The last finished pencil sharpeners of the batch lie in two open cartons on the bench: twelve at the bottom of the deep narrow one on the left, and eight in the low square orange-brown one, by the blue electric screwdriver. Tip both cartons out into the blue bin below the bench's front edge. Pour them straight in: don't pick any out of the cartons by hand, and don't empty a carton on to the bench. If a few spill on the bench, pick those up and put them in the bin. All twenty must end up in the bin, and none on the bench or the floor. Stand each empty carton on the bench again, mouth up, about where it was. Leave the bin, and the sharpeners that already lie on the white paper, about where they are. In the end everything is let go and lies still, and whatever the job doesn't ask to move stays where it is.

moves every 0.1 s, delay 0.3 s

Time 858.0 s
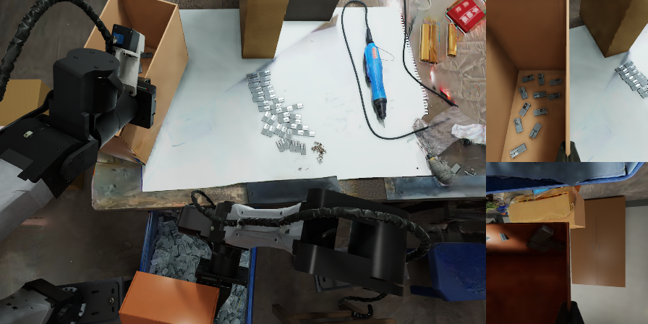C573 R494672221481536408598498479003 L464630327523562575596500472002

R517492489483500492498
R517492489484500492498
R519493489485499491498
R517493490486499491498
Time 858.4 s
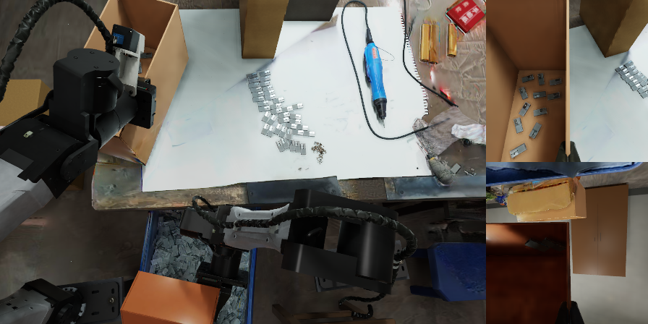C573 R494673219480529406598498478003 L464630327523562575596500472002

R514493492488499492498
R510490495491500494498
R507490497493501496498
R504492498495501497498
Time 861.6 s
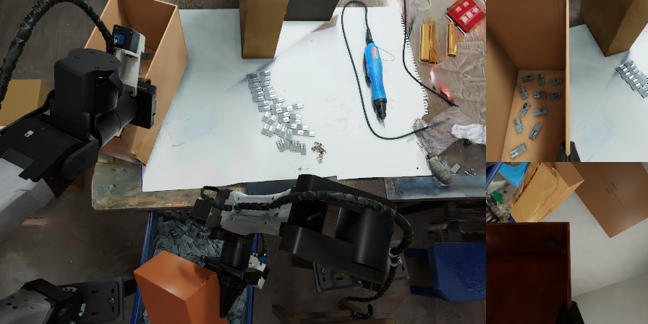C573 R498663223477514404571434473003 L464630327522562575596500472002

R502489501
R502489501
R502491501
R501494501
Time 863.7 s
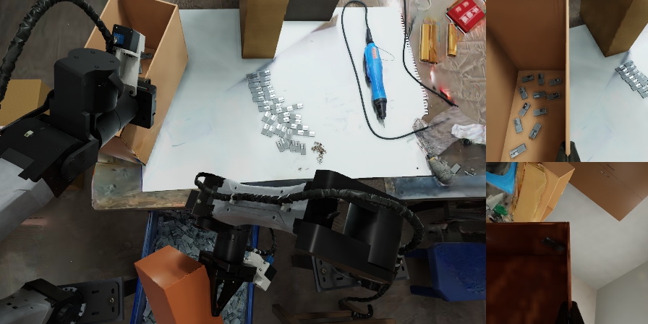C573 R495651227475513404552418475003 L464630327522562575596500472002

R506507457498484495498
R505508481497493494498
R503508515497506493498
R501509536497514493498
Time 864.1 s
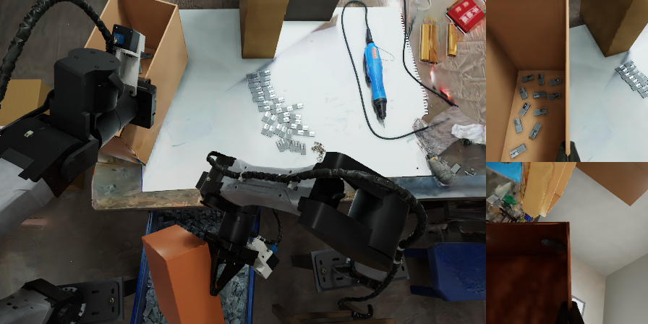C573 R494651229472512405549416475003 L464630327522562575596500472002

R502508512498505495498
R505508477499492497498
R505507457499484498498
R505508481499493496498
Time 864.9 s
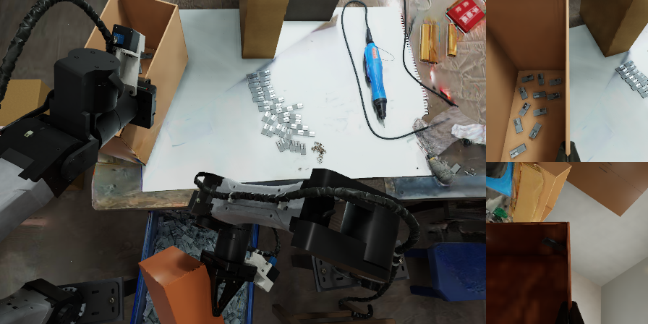C573 R495651226475511404548415477003 L464630327522562575596500472002

R506507458499484497498
R505507465500487497498
R503508492499497496498
R501508511499504496498
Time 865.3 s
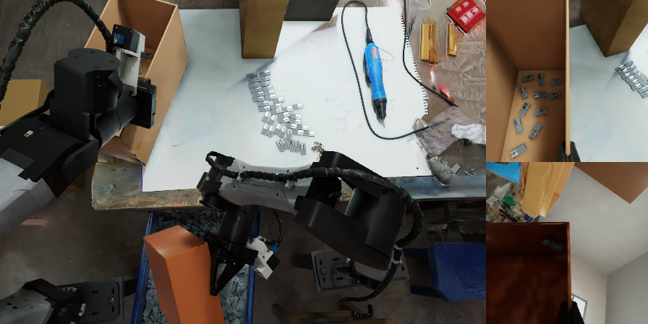C573 R494651231469511406547415475003 L464630327522562575596500472002

R501508519499506496498
R502508516499506496498
R504509510499504495498
R505509507498503495498
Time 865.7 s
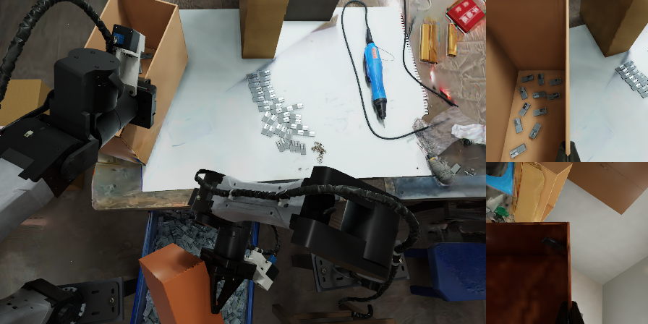C573 R494651228474511404548415477003 L464630327522562575596500472002

R505508506498502495498
R505508507498503495498
R506508506498503495498
R506508504498502495498
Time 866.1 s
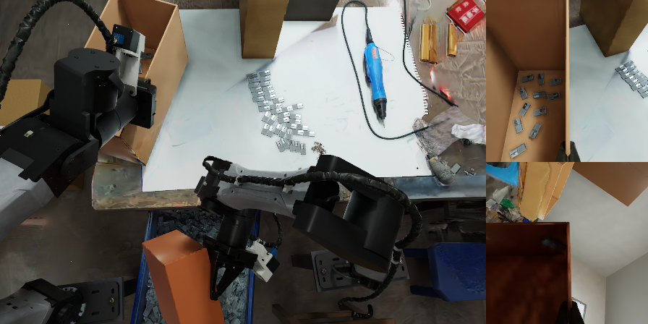C573 R494651232468511406546415474003 L464630327522562575596500472002

R505508501498501495498
R505507499499500495498
R505507497499499496498
R505507497499499496498
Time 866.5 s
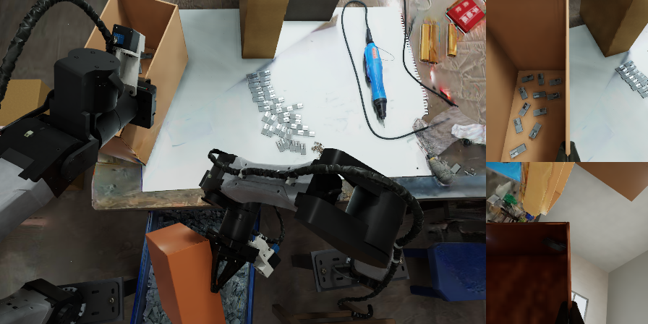C573 R494651235464511407545415473003 L464630327522562575596500472002

R505506497499499496498
R505506497499499496498
R504506498499499496498
R503505498499499497498
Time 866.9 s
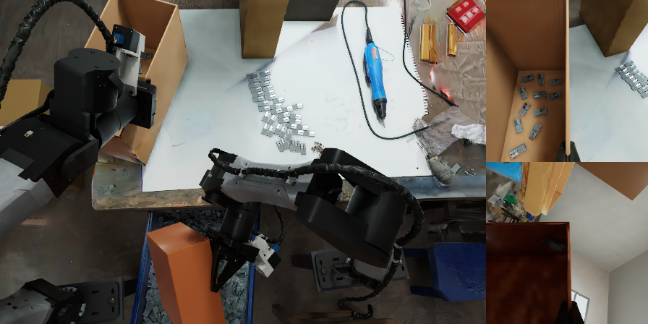C573 R494651235464511407544414473003 L464630327522562575596500472002

R502505499
R502504499
R502504499
R502502499
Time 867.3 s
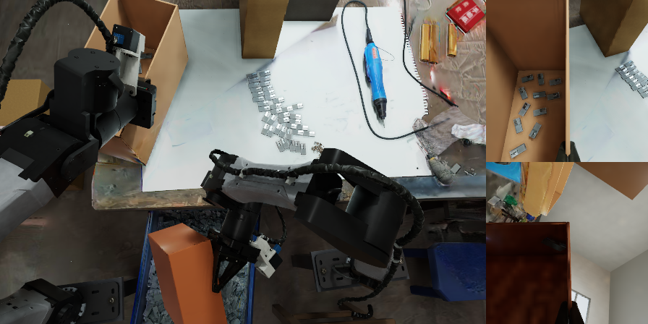C573 R495652235465511407543414473003 L464630327522562575596500472002

R502501499
hold
hold
R506496495502498503498
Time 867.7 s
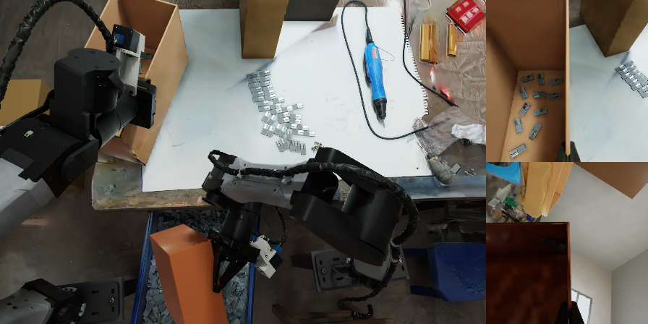C573 R495652235465511407542413474003 L464630327522562575596500472002

R511491490504497507498
R510491491508496520498
R506490495513495534498
R501490498520493552498
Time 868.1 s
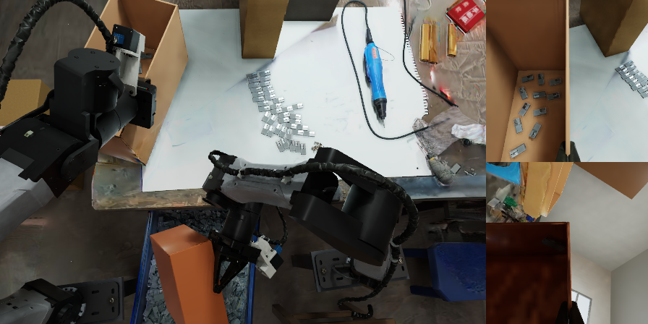C573 R496653234465511407542413474003 L464630327522562575596500472002

R500491499524492564498
R500492499527491573498
R500492499529491579498
R499492499531490582498
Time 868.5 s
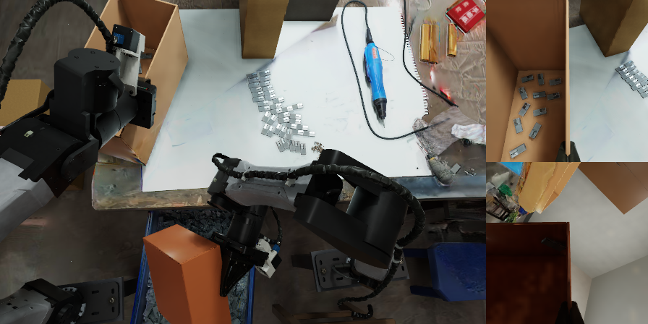C573 R498652233466510407565431469003 L464630327522562575596500472002

R499492499531490584498
R499492499532490585498
R499492499532490586498
R499493499532490586498
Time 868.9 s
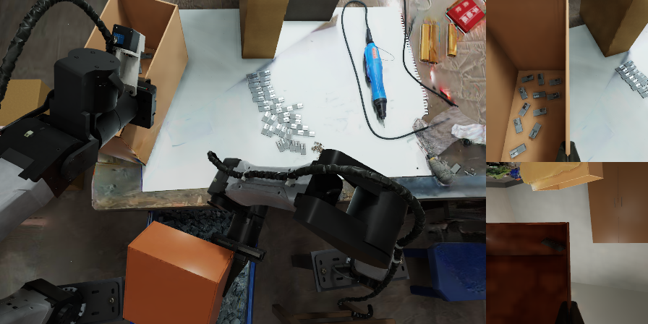C573 R498652233466510406594495465003 L464630327522562575596500472002

R499493499532490587498
R499493499532490586498
R499493499531490585498
R500493499531490584498
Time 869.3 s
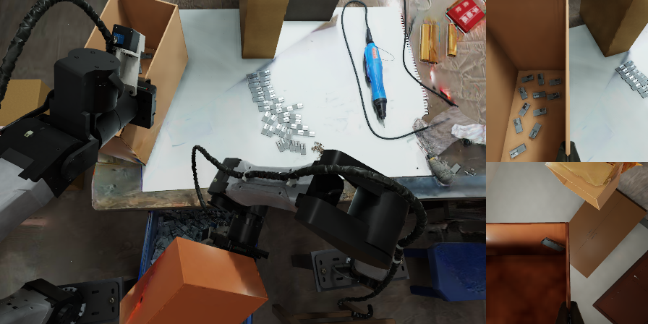C573 R498652233466511406570569482003 L464630327522562575596500472002

R500493499530490582498
R500493499527491573498
R500493499523492563498
R500492498516495541498
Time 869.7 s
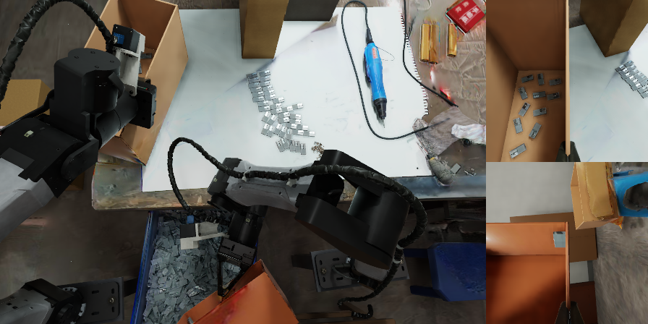C573 R498652233466511407498599513003 L464630327522562575596500472002

R501492498509497522498
R501492498499500495498
R503492497490502473498
R503493497482505451498
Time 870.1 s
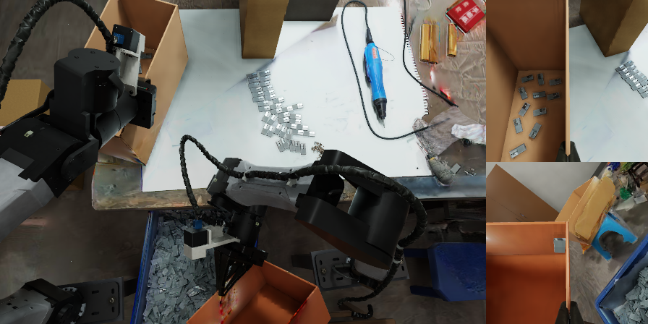C573 R497653233465512407440573532003 L464630327522562575596500472002

R503492497476507435498
R503492497472508423498
R503492497470509417498
R503492497469509416498
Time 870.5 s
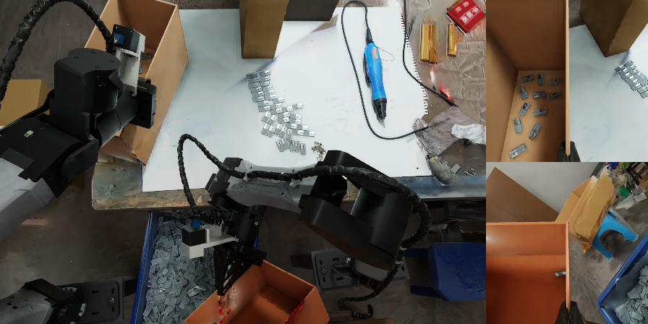C573 R497653234465512407451582529003 L464630327522562575596500472002

R503493497469509416498
R502493498473508426498
R502494498477507437498
R505500493484504450498
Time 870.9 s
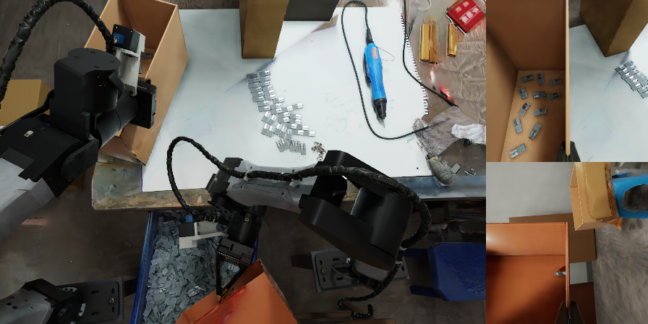C573 R498652233466512407526596502003 L464630327522562575596500472002

R508507488489501459498
R511513483492499466498
R511515481495497471498
R508515482497498475498
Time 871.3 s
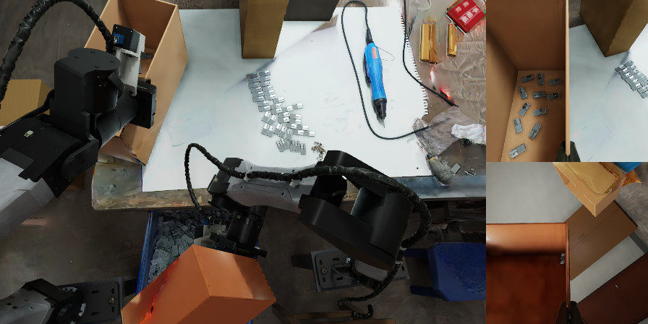C573 R499652233466511407569571484003 L464630327522562575596500472002

R505515483498498477498
R501514484498499479498
R498514485498499480498
R493515486498500480498
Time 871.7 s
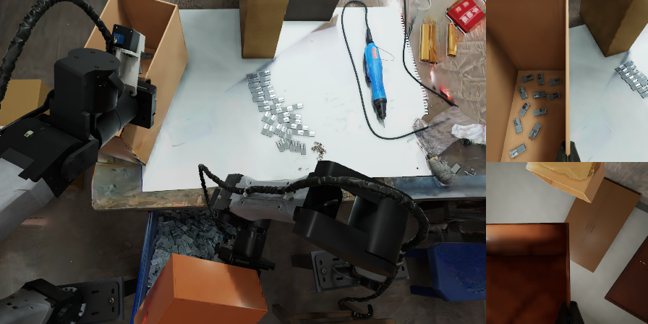C573 R503658226473513405589541481003 L464630327522562575596500472002

R490515487498500481498
R489511492499501487498
R487510494499501489498
R486511496498502491498
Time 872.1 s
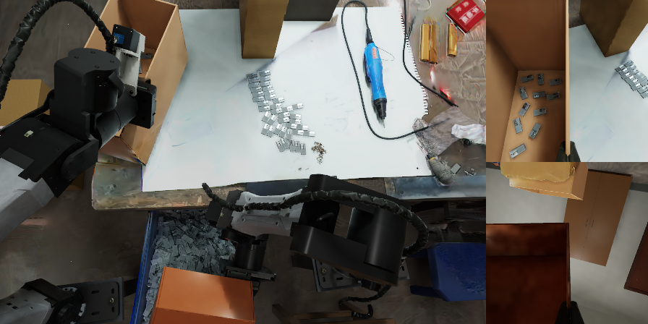C573 R505663221479516403597516482003 L464630327522562575596500472002

R485512495498501492498
R485510495498501494498
R486505497
R485503498499501501498
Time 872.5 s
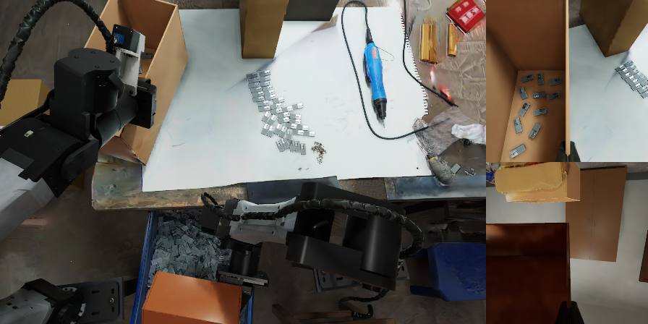C573 R503667218482517403598499481003 L464630327522562575596500472002

R484503499499501501498
R483504498499501501498
R483503497499501501498
R483500499499501504498
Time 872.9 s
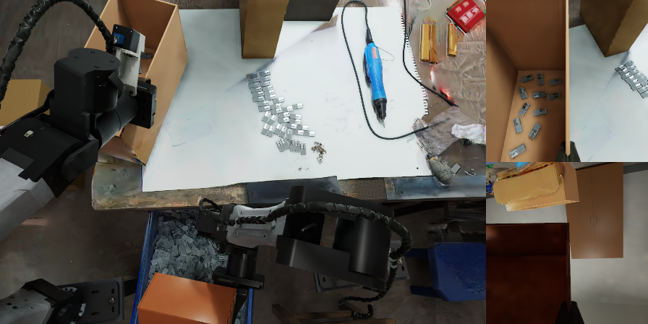C573 R503670217483518403597488481003 L464630327522562575596500472002

R485498500500501506498
R487497500500501507498
R487497500500500508498
R488496500500500509498
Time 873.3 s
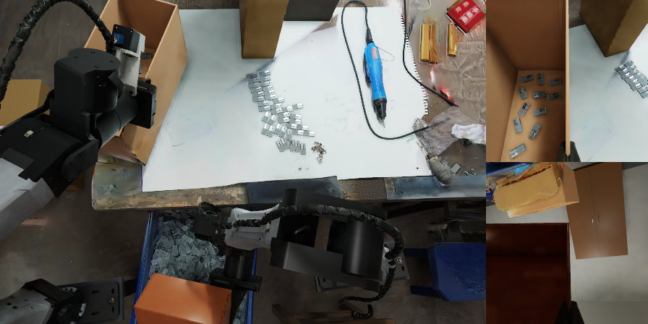C573 R501672217484518403596480480003 L464630327522562575596500472002

R489496500500500509498
R489496500500500509498
R491496500499500507498
R493495501499500506498
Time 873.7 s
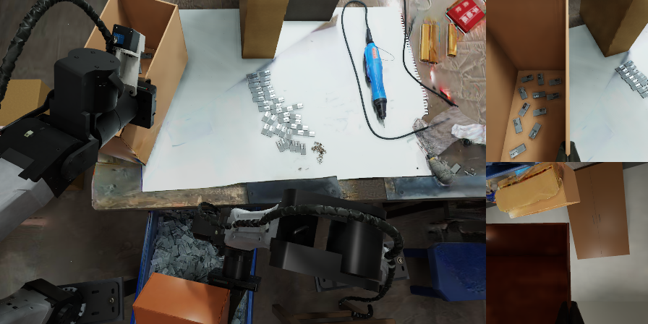C573 R501672216483518403596481480003 L464630327522562575596500472002

R496496501499500504498
R498497500
R500497500
R500497500
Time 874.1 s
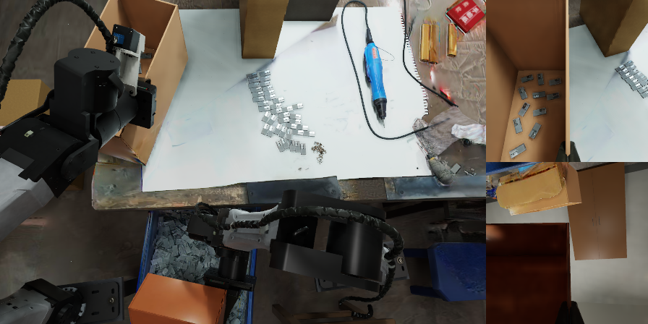C573 R498672217483519403597487480003 L464630327522562575596500472002

R500498500
R500498500
hold
hold
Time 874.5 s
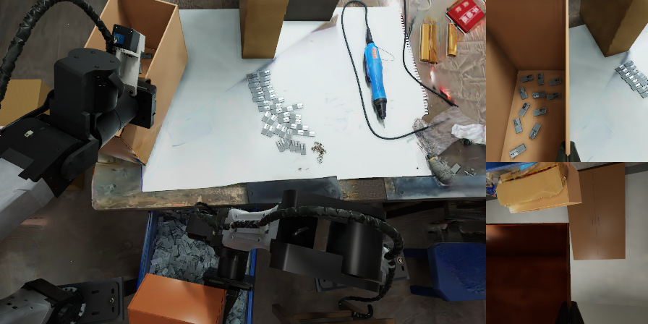C573 R498672217483518403597489480003 L464630327522562575596500472002

hold
hold
hold
hold
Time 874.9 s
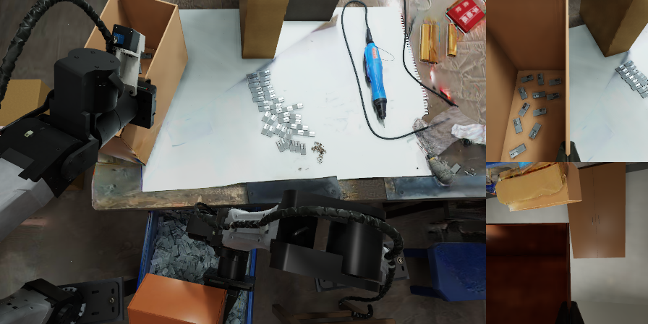C573 R498671217482517403597489480003 L464630327522562575596500472002

R501499502502500499498
R502496504505500499498
R505491510512499498498
R507487515518498498498
R509481523526498499498
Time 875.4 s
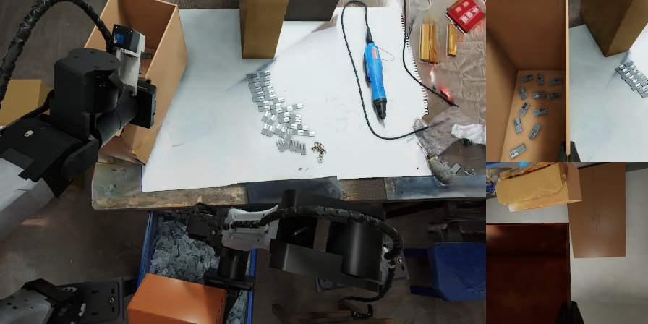C573 R498671217483517403597487480003 L464630327522562575596500472002

R512480529530497499498
R517482532532496497498
R521486535533496494498
R525488538534496492498
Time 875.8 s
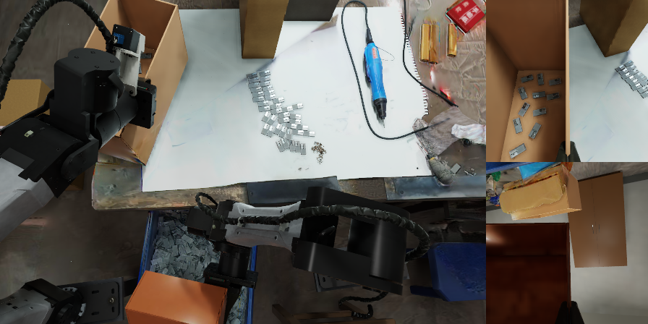C573 R499666220483529406597489479003 L464630327522562575596500472002

R528488540535496492498
R529487544535497493498
R530487546535497493498
R525493536527498494498
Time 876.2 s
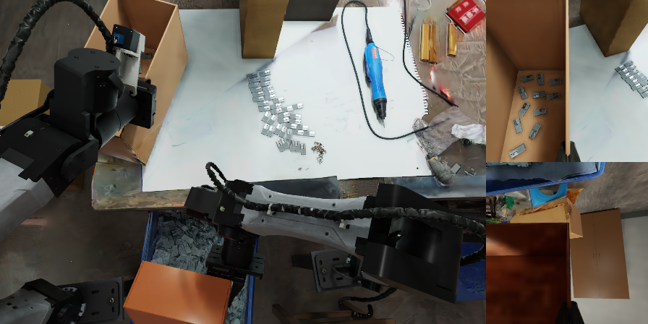C573 R502658230485555418597494479003 L464630327522562575596500472002

R526493537527498494498
R528492540528498493498
R525492538526498494498
R525488542527499496498
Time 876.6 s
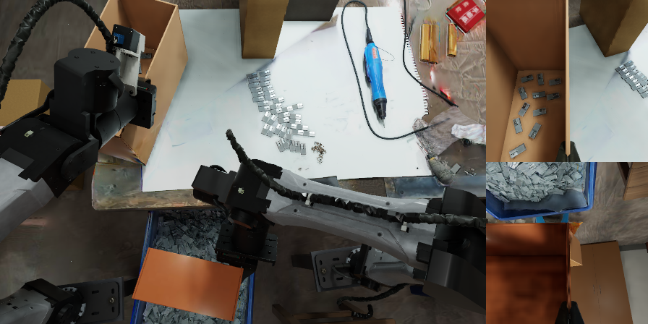C573 R506654239487571431598497479003 L464630327522562575596500472002

R527488544528499496498
R527490542527499495498
R528488545528499495498
R530487547529499495498
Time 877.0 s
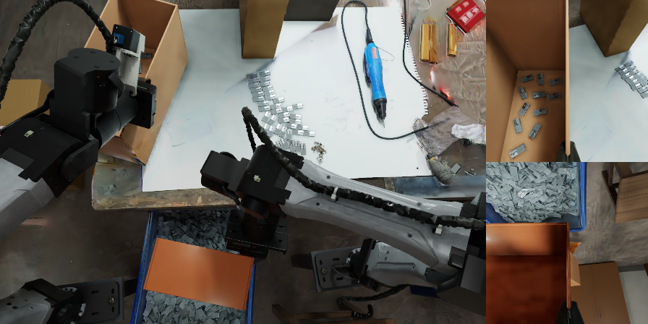C573 R511651248489582444598499480003 L464630327522562575596500472002

R530487547528500495498
R532486550529501494498
R533485551529501494498
R533485552529501494498
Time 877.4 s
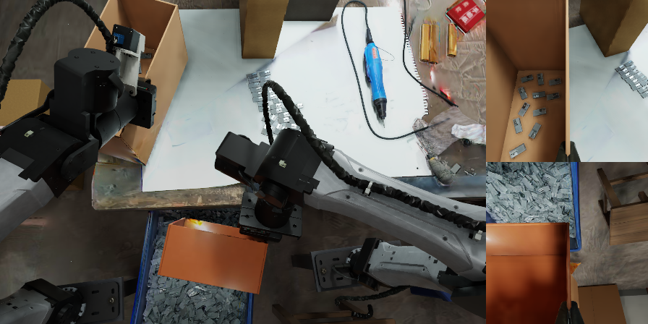C573 R516648257490591459598502481003 L464630327522562575596500472002

R535485553529502493498
R536484554529502493498
R538484555529502492498
R531486545525502493498
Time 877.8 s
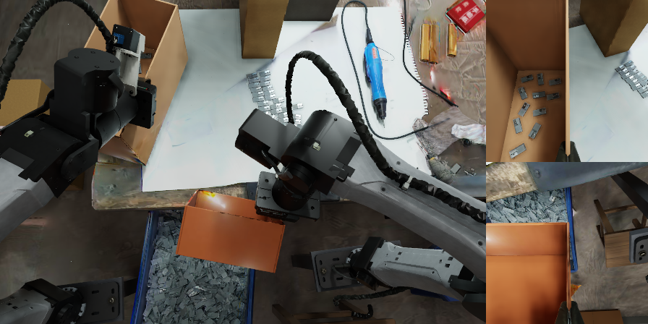C573 R524644269490597477598505481003 L464630327522562575596500472002

R531487545525502492498 L501497497499500499499
R533487548526502492498 L502493495498499498499
R538486555528504492498 L502490492497499497499
R532487547525504492498 L502489493498499497499
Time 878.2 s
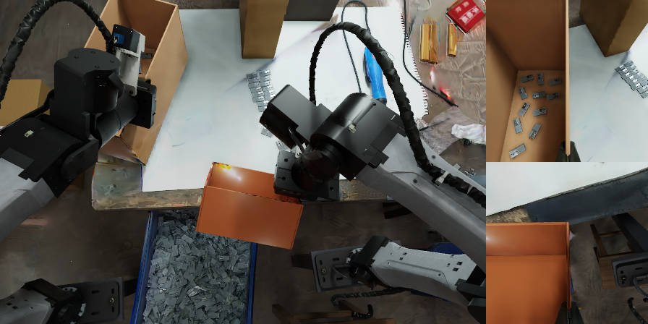C573 R530642278492599490598506482003 L464630327522562575596500472002

R532488548525504492498 L505483487497498495499
R533490550525504491498 L507477481495497493499
R538489555527505491498 L508470475493495490499
R534490547525506491498 L504473479495496492499
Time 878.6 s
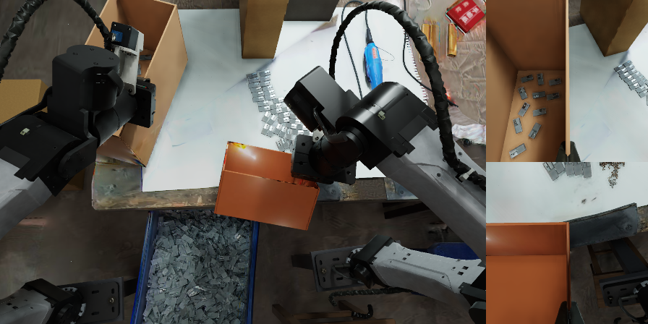C573 R537640287494600502598506483003 L464629326522563574596498473002

R535491546524506490498 L502473474493494491499
R537492547524506490498 L502475470491494490499
R542492554525507489498 L505474465488493489499
R536490546523508490498 L502480470490494491499
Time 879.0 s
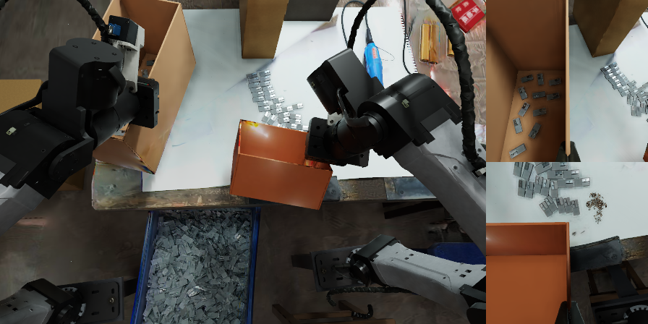C573 R544639297495599514598507484003 L468622322525565572596490475002

R535488547524507490498 L501481469489494490499
R537488549524507490498 L500484467487493490499
R543489554525509490498 L502483463485493490499
R537487546523509490498 L502487469488495492499
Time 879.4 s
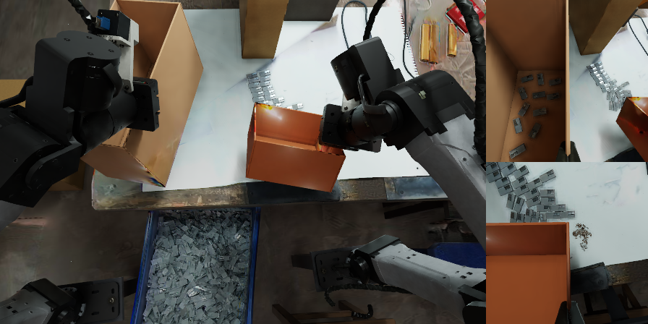C573 R551640306498597523599506485003 L471614315528567568596480480002

R536486547524509490498 L502489468487494492499
R538486550524509490498 L500492466484493492499
R543487554525510491498 L502490462482493491499
R538486547523510491498 L501495470485494493499
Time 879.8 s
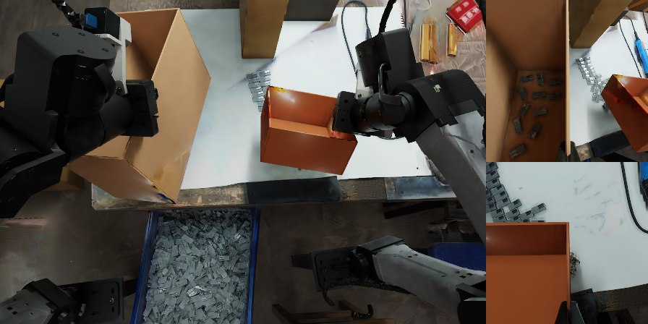C573 R558641315499594533599505486003 L473607309532570564594470487002

R535487549523509491498 L501500469484494493499
R536488552523509492498 L501505467482494494499
R541488557524509492498 L503502463480494493499
R538486549522511493498 L502502470483495494499
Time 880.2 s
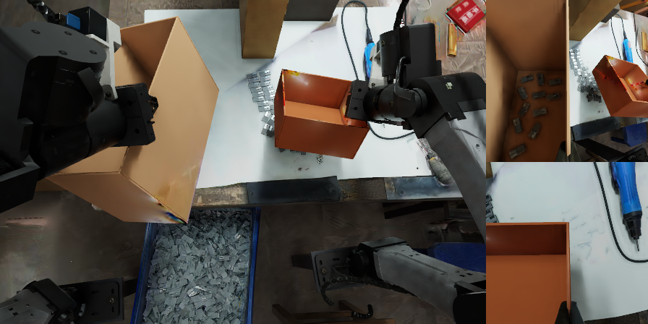C573 R565641324502590543599504487003 L475601301536572559591460494002

R535483551524510493498 L502504470482494495499
R533483554525509493498 L502509469480494495499
R536485559527509494498 L504509464478494495499
R534483550524510494498 L502510470481495496499
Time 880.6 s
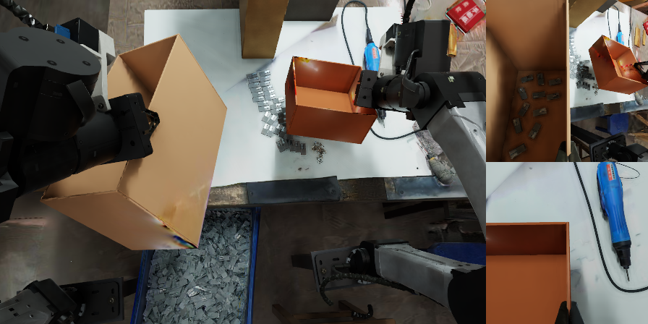C573 R572644333503586551599503488003 L476597294540575553588453501002

R530481552525510494498 L502511469480495496499
R526479556527509494498 L502514468478494496499
R526481562529508495498 L503514465477494495499
R525485564529509496498 L505517461474494494499
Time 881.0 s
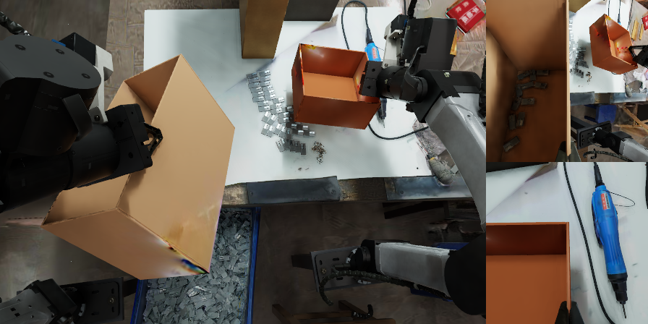C573 R577647343503581559600503491003 L478596287543578546585448510002

R522485564530509496498 L505521459472494494499
R518479557529509496498 L503521463474494496499
R515479554529509497498 L502528460471494496499
R513480553528509497498 L501532456468494495499
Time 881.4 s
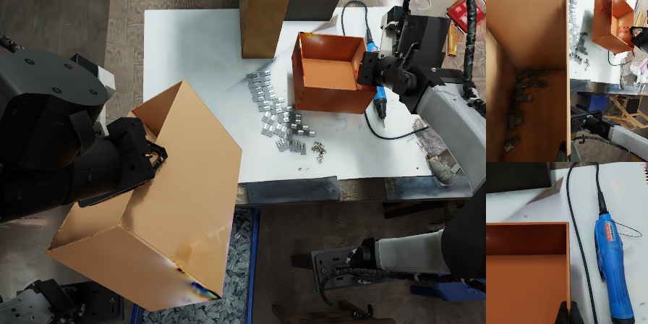C573 R579652356500574567600503496003 L480597281546581537581445521002

R513484549527510498498 L501536452465494494499
R513488543525511498498 L504534450465494492499
R516484533523512498498 L506532451465494490499
R516480527522513499498 L506532451464494489499
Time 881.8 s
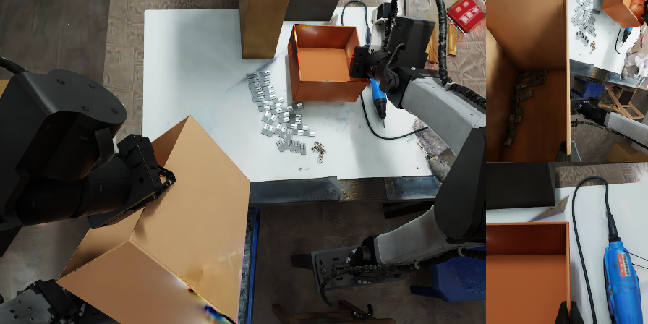C573 R578659367498568574600502501003 L482603274548584523577446536002

R516481520518513499498 L506532453463495488499
R516481517516513500498 L506531453463495488499
R517491509510513498498 L505529455462495487499
R518502501504513497498 L504528456462495486499
